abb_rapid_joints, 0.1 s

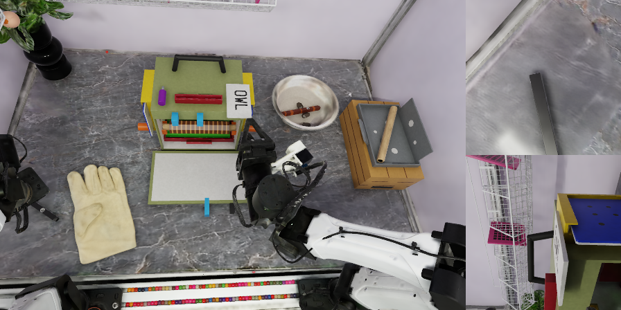R joints 55 81 33 48 50 89, 316 -74 232, 100 9 -1, -1 -2 -100, 54. L joints 17 66 39 -37 -20 -20, 233 433 91, 28 44 -85, 68 -72 -15, 33. Camera 12 22 734, 44 -10 -89, -5 -99 9
T_ROB_R: MoveAbsJ [55.5,81.2,32.8,48.4,49.9,89.2], vmax, fine, tool0;
T_ROB_R: g_MoveTo 54.0;
T_ROB_L: MoveAbsJ [16.9,66.4,39.3,-37.1,-19.7,-19.7], vmax, fine, tool0;
T_ROB_L: g_MoveTo 32.9;

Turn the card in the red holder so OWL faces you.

T_ROB_R: g_MoveTo 54.2;
T_ROB_L: MoveAbsJ [20.4,68.9,42.0,-39.2,-16.4,-22.8], vmax, fine, tool0;
T_ROB_L: g_MoveTo 31.7;
